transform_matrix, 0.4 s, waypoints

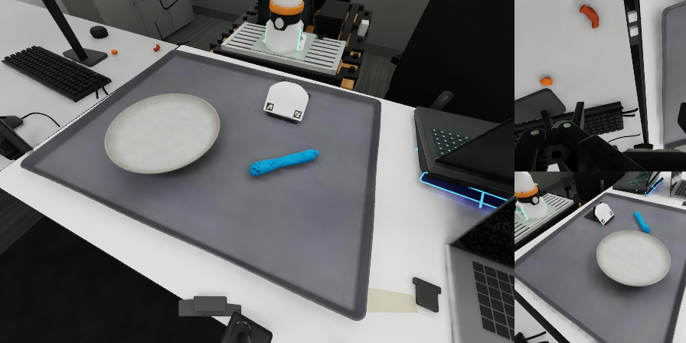R 274 -435 175, 46 2 -89, 26 95 16, 88. Camera 900 302 416, -51 -23 -83, -43 90 2
matrix: -0.848 0.259 0.463 0.274 0.303 0.953 0.022 -0.435 -0.436 0.159 -0.886 0.175; gripper: 0.088

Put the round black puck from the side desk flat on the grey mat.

matrix: -0.775 0.436 0.457 0.273 0.437 0.893 -0.112 -0.591 -0.457 0.113 -0.882 0.106
